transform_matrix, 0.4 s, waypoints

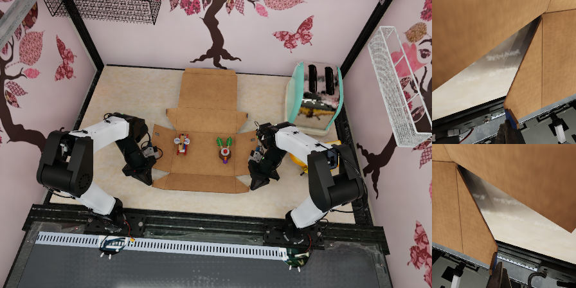R 139 -161 65, -44 36 -83, 0 -92 -40, 0. L 133 204 65, -46 -35 -82, 1 -92 39, 0. Camera -184 -35 915, 50 1 -87, 6 -100 2
right matrix: 0.900 -0.005 -0.436 0.139 0.169 -0.918 0.360 -0.161 -0.402 -0.398 -0.825 0.065; gripper: 0.000
left matrix: 0.890 0.010 -0.455 0.133 -0.169 -0.921 -0.350 0.204 -0.423 0.389 -0.818 0.065; gripper: 0.000

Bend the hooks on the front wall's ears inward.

right matrix: 0.905 -0.005 -0.425 0.145 0.168 -0.914 0.370 -0.156 -0.390 -0.407 -0.826 0.065
left matrix: 0.906 0.004 -0.424 0.144 -0.168 -0.914 -0.370 0.200 -0.389 0.406 -0.827 0.066
